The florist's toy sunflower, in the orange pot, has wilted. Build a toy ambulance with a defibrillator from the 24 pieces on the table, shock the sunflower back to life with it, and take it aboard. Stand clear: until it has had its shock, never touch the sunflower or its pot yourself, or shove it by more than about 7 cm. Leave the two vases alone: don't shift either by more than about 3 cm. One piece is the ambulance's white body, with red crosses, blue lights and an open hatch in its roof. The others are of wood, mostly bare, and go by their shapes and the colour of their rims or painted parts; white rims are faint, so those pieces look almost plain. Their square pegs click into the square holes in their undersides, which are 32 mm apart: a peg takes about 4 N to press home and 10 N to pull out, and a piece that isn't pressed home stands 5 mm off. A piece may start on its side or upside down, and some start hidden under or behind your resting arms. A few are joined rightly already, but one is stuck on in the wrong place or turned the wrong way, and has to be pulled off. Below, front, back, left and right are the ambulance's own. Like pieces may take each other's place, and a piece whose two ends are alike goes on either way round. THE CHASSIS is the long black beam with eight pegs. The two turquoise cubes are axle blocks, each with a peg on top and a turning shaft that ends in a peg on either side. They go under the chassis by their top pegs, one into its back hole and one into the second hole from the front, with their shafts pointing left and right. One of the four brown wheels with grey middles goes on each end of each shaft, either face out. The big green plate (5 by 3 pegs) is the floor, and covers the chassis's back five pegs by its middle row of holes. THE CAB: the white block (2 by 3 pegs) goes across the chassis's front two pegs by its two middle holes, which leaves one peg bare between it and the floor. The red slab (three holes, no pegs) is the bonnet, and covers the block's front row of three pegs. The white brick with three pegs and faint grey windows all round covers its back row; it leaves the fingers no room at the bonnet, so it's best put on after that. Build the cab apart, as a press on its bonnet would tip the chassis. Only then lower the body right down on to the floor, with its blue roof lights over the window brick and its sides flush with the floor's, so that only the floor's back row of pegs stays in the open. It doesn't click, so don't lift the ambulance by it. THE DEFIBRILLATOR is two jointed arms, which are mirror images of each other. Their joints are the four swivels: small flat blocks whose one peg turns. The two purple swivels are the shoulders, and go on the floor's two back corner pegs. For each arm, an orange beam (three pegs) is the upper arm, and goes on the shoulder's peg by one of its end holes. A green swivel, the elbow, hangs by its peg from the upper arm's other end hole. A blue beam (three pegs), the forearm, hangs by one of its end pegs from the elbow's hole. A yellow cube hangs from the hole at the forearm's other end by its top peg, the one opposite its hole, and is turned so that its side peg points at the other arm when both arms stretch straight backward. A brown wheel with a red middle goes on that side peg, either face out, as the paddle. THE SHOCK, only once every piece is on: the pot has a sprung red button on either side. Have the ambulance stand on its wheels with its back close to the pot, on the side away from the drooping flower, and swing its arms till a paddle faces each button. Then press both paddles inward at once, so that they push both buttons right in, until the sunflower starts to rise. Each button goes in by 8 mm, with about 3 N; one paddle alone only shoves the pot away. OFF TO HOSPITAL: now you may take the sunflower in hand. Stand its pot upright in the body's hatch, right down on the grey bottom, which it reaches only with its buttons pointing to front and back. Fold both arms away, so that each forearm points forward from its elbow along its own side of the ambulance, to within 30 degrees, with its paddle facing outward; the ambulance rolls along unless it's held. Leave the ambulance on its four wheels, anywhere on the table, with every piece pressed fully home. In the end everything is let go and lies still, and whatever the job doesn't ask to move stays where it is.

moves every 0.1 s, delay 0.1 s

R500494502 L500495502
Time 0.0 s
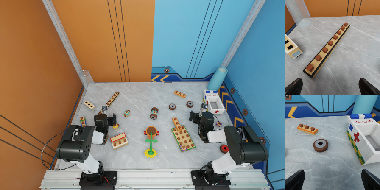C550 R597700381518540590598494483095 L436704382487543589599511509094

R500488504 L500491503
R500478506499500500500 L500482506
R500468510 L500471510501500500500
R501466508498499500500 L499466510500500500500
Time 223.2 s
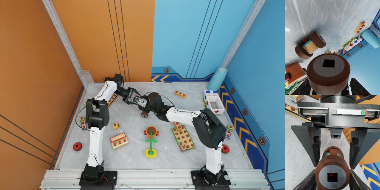C550 R493683394440543567537440571051 L494686398581558495545443569066

L501504500499500500460
L500504500499500500460
L501502500499500499469
L501502500499500499470
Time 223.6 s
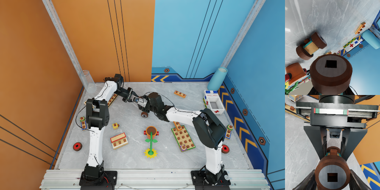C550 R494683394440543568537440571051 L493687398581559496545444569031

L501502499499500499470
L501502500
L501502500
L501502500
L502502500
L501502500
L501502500
L501502500
L501502500
L501502500
L502502500
R499500499500499500515 L501502500
R500500499500499500515 L501502500
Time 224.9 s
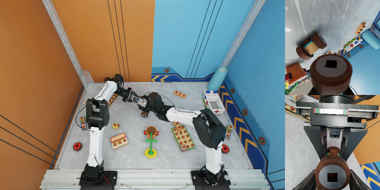C550 R494683394440543568537440571051 L493687398581559495545444569031

R500499499501499500514
R501500501
R502499502 L501498499
R502499502 L501497500
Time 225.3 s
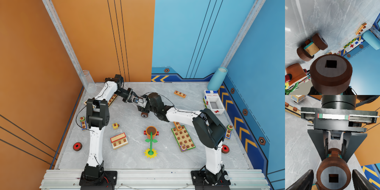C550 R493683393439544566536441572065 L494688398581559495545444570031

R509494495 L501497499
R515490489 L501497499
R514488489 L501497499
R515479489 L501495501
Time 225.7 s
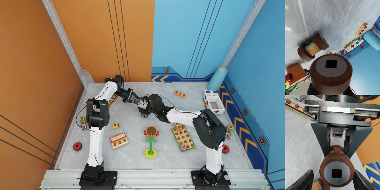C550 R495685391440545566535441573065 L494689397580559494546445570031

R514477489502502501500 L500494503
R515478489502502501500 L500494502
R514478491502502501500 L500494502
R512481493502502501500 L500494502
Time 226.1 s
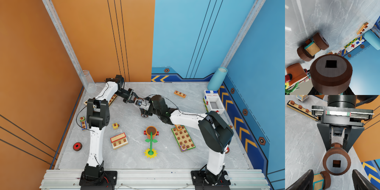C550 R498682387439544566535441572065 L494689397581559494546445570031

R510485496 L500494502
R510487496 L500494502
R510487495 L500494502
R511486494 L500494502
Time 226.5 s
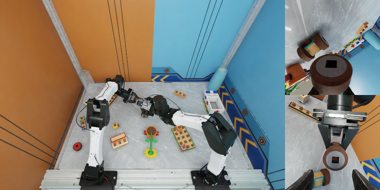C550 R499681386439544566535441572065 L494689397581559494546445570031

R511484494501503501500 L500494502
R510484496501503501500 L500495501
R508486498501503501500 L500495501
R507489500501503501500 L500497500
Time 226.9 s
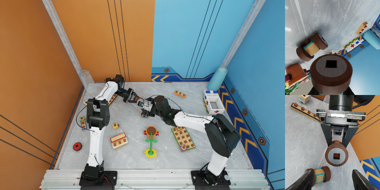C550 R501679384439544566535441572065 L494688398581559494545444570031

R507490501501503501500 L500497500
R507491501501503501500 L500497500
R507490501501503501500 L500497500
R507490501501503501500 L500497500
R507489501501503501500 L500497500
R507489501501503501500 L500497500
R506489501501503501500 L500497500
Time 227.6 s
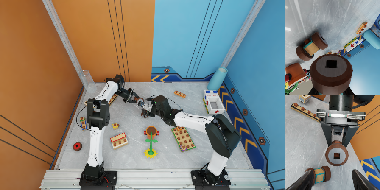C550 R501680384439545566535441573065 L495688397581558494545444570031

R506489501501503501500 L499498500
R506489501501503501500 L499498500
R506489501502503501500
R506489501502503501500
R506490502501503501500
R506491502501503501500
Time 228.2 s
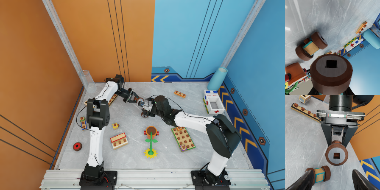C550 R501679383439544566535441573065 L495688398581558494545444570031

R505492502501503501500
R505492502501503501500
R506492502501503501500
R505492502501503501500
R505492502501503501500
R506491502501503501500
R506492502501503501500
R505492502501503501500
R505492502501503501500
R505492502501503501500
R505492502501503501500 L489502495502499504490
R505492502501503501500 L478504490504498508490
R505493502 L465507484506497512490
R504495502 L457508485509497516490
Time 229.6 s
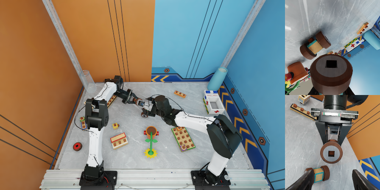C550 R502677383440543567536440572065 L490689394580560495545446571031

R503499501 L456511486510498518490
R503502501 L456514487510499520490
R502502501 L455518485508500521490
R502502501 L454519484507500522490
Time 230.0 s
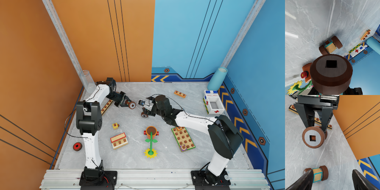C550 R502677384440543567537440571065 L477690388571571503549448569031

R502501501 L465516490506501518490
R502501501 L464515489505502518490
R502501501 L462516487505502519490
R502501501 L455518482504501521490
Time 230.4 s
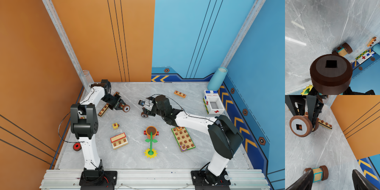C550 R502677384440543567537440571065 L469692385562578506555451568031

R502501501 L464515486503501517490
R502501501 L463514488503502518490
R501501501 L461515486502503519490
L454518481501502521490
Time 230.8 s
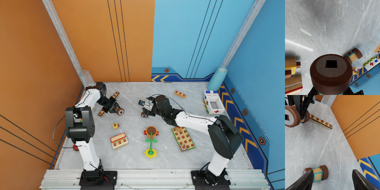C550 R502677384440543567537440571065 L457695380550586509561457567031

L463514485500502518490
L462514485500503518490
L460515483499504519490
L452517478497503521490
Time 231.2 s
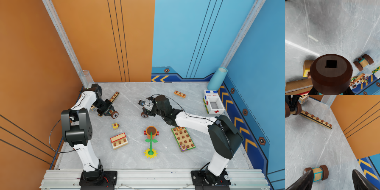C550 R502677384440543567537440571065 L449697377541591510565464566031

L461514483498503518490
L461513482497503519490
L460514480496504519490
L453515477495504521490
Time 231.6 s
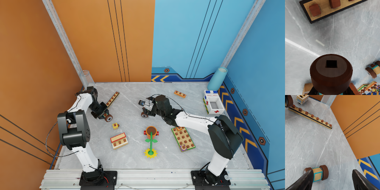C550 R502677384440543567537440571065 L438699372529595509570473566031

L449515476494504521490
L452515477494504521490
L458513480494505519490
L465511483494505517490
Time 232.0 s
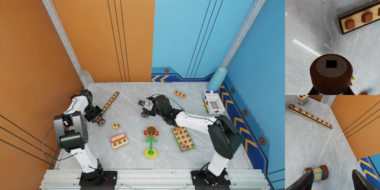C550 R502677384440543567537440571065 L425703366514599505573486567031

L472513487495504514490
L477515489495504512490
L481517489495503510490
L483515491496503509490
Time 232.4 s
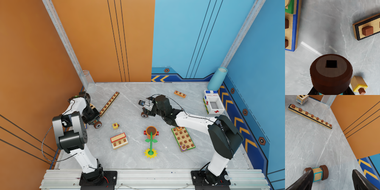C550 R502677384440543567537440571065 L420705364508600503575492565031

L484515492496502509490
L486514493496502508490
L487514494496502508490
L489516494496502507490
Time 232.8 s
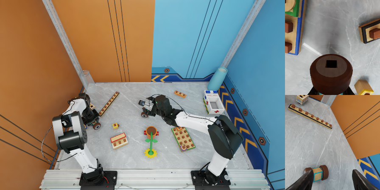C550 R502677384440543567537440571065 L419707363506600503576493565031

L490517493495502506490
L490515492495502506490
L490513493495502506490
L490512492494501506490
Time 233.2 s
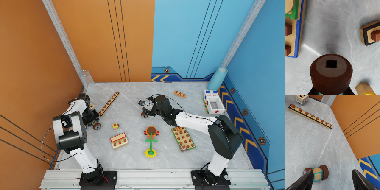C550 R502677384440543567537440571065 L418708363505600504576493564031

L491512492494501506490
L491512492494501506490
L491512492494501506490
L491512492494501505490
L491512492494501505490
L491512492494501505490
L491512492494501505490
L492512492494501505490
L493511492494501505490
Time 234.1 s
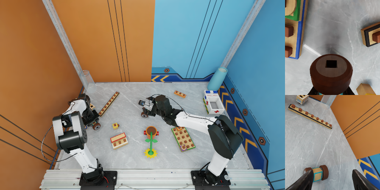C550 R502677384440543567537440571065 L418709363504600503576495564031

L495508494496501504490
L496505496497501503490
L497504496497501502490
L497504496497501502490
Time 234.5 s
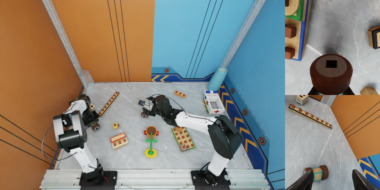C550 R502677384440543567537440571065 L417710362502600501577497564031

L497504496497501502490
L497504496498501502490
L497504496497501502490
L497504496497501502490
L497504496497500502490
L497504496497500502490
L497504496498500502490
L497504496497500502490
L497504496497500502490
L497507496498500502490
L497510496498500503490
L497512496498500503490
L497513497498500503490
L497512498498500503490
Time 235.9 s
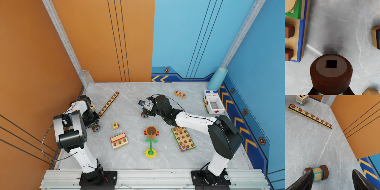C550 R502677384440543567537440571065 L417712362502600501577498564031

L498512498
L498509498
L498508498
L498507498498500502517
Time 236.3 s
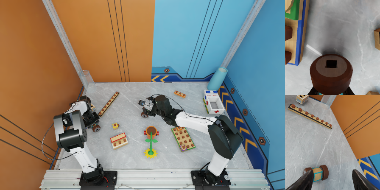C550 R502677384440543567537440571065 L417713362502600501577498564031

L498508498498500502517
L498507498498500502516
L499507496498500502500
L499506496497500502500
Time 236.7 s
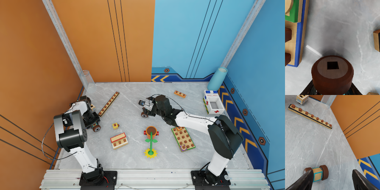C550 R502677384440543567537440571065 L416714362501600502577497564047

L499506496497500502500
L499500497497500502500
L499494496497500502500
L499485496497500502500
L498477498
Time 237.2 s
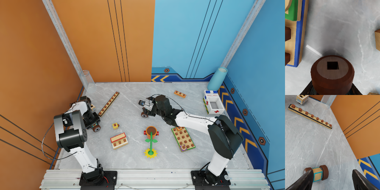C550 R502677384440543567537440571065 L417714361502600501577498564047

L498471500
L498469500
L498473498
L499477497
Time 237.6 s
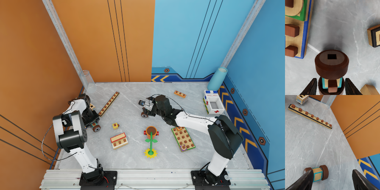C550 R502677384440543567537440571065 L416707362502600500577498564047

L499483497
L498487498
L498489500
L497490501501500503500
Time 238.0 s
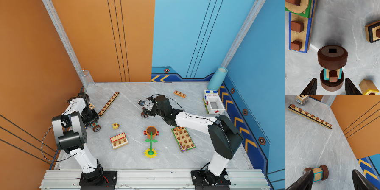C550 R502677384440543567537440571065 L417705361502600499577499564047

L497490502502500503500
L497490502502500503500
L497490502502500503500
L497490502502500503500
L497491502501500503500
L497492502
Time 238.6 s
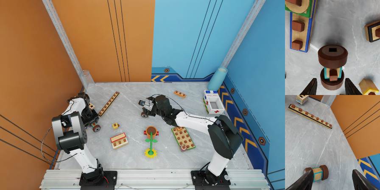C550 R502677384440543567537440571065 L417704361502600500577499564047

L498494501
L499497500
L500497500
L500497500
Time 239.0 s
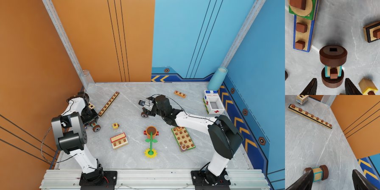C550 R502677384440543567537440571065 L416704361501600500577499564047

L500497501
L499497501
L499497501
L499497501
L500497501
L500497501
L500498501
L499498501
L499498501
L499498501
L500498501
L500488502501500501540
L500479503501500501540
L505477516502496502523
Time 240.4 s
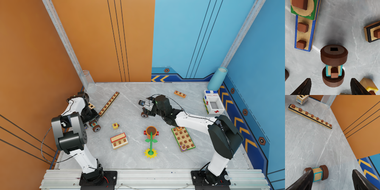C550 R502677384440543567537440571065 L416701362500600500577500564087

L511481527503493504500
L517489532502491504500
L518502535500488504500
L516511535498486504500
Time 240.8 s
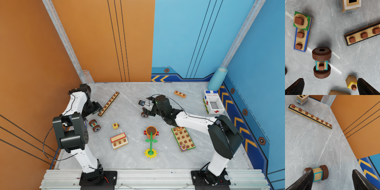C550 R502677384440543567537440571065 L420693372496600507574498568089

L515513537499485505500
L510512526499488504500
L510510527500487504500
L510510530500487505500
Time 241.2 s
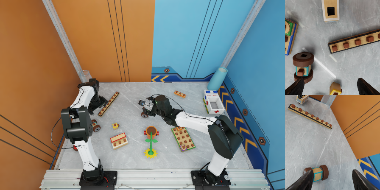C550 R502677384440543567537440571065 L425694382492599508567500574089

L512511539501486506500
L511513528500489505500
L511514526499489505500
L510513526499488505500
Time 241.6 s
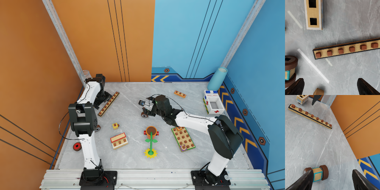C550 R502677384440543567537440571065 L430694394486598511559499581089

L510512532500488505500
L509514525499489505500
L506520515497491504500
L502523509496493504500
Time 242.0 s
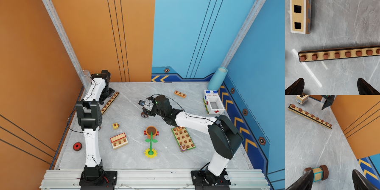C550 R502677384440543567537440571065 L433694404482597514551497586089

L499525506496494503500
L499525506496495503500
L500522506497497503500
L501520506498498503500
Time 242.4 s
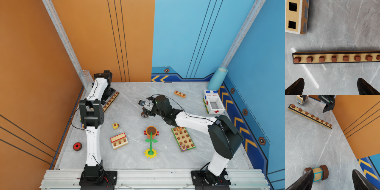C550 R502677384440543567537440571065 L433698407480597512546499589089

L500520504498498502500
L499521503498499502500
L498523503498499502500
L498524502497499502500
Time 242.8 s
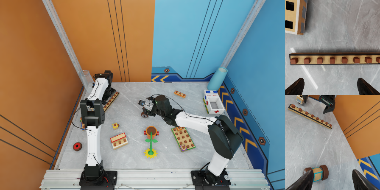C550 R502677384440543567537440571065 L433699408479597513545498589089

L498524500496499502500
L498523499495500502500
L498522498496500502500
L499520498496500501500
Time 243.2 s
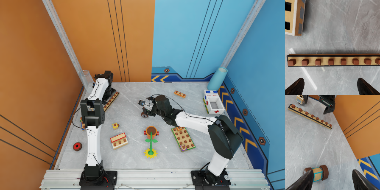C550 R502677384440543567537440571065 L433700409479597513545498589089

L499519498496500501500
L499518498496500501500
L499518498496500501500
L499518498496500501500
L499518498496500501500
L500518498496500501500
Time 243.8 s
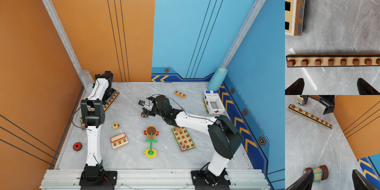C550 R502677384440543567537440571065 L433700409479597513545498589089

L500517498496500501500
L499513498497500501500
L499508499
L499506499
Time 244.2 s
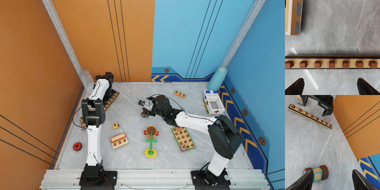C550 R502677384440543567537440571065 L433703409479597510545500589089

L499506499
L499506499
L499506499
L499506499
L499505499
L500503499
hold
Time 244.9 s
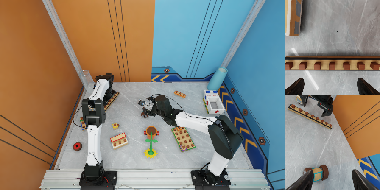C550 R502677384440543567537440571065 L432704409478597510545501589089

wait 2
L500506500
L500512501501500501500
L500516502
L500515503
L500508507504500500500
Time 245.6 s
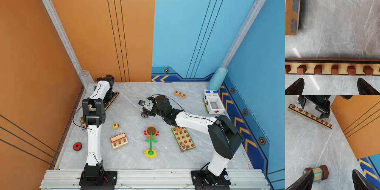C550 R502677384440543567537440571065 L432709408477597508545503589089

L500507507504500500500
L501504505
L500502505
L499502505
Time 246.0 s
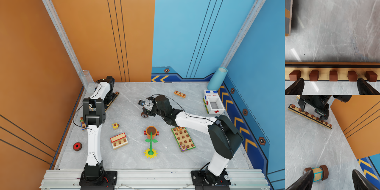C550 R502677384440543567537440571065 L432712409477597510545501589089

L499505503
L499505502
L499503502
L499501502
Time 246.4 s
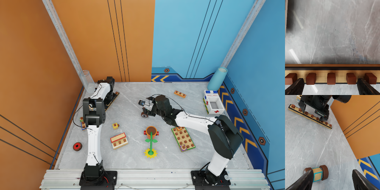C550 R502677384440543567537440571065 L432713409477597511545501589089

hold
hold
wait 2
L500500501500500500460
L500500501500500500460
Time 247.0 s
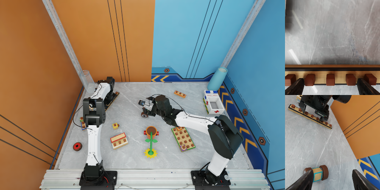C550 R502677384440543567537440571065 L432714410477597511545500589077

L501500501500500500460
L501500501500500500460
L501500501500500500460
hold
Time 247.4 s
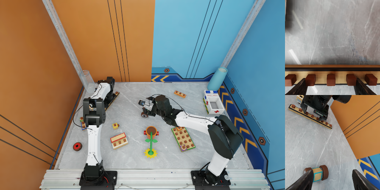C550 R502677384440543568537440571065 L432714410477597511545500589077

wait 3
R510500498 L500492500
R521500497 L501485500
R537501492 L515474495500509499490
R551499488 L529465492500518499490
